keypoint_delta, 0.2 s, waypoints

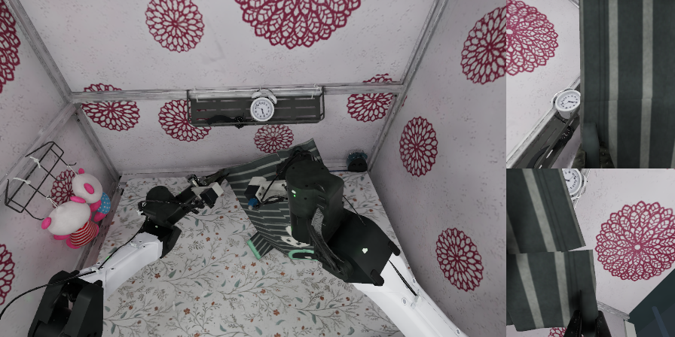R 85 364 387, 3 9 100, -43 -90 9, 11. L -97 539 496, 76 -21 62, 53 76 -39, 11. Camera 887, -1 72 69, 100 2 0

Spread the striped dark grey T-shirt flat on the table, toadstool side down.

R484508545513491499525511499 L487460517483507520498521508
